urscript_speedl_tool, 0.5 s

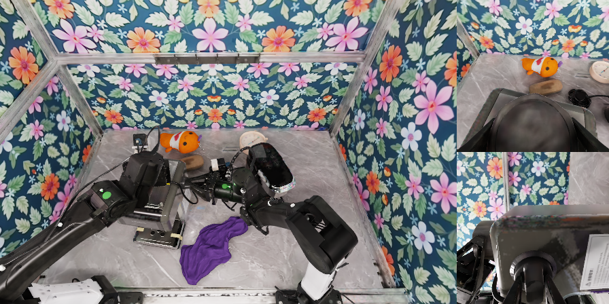R -123 680 418, -97 3 25, 3 100 -1, 21. L -230 594 438, -10 48 87, 99 3 10, 72. Camera 904, 0 78 63, 100 1 0

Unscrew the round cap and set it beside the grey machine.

speedl(in_tool([0.001, 0.002, 0.000, 0.00, 0.00, 0.00]), a=5) # right
rq_move(255) # right
speedl(in_tool([0.001, 0.001, -0.001, 0.57, 0.01, -0.30]), a=5) # left
rq_move(166) # left
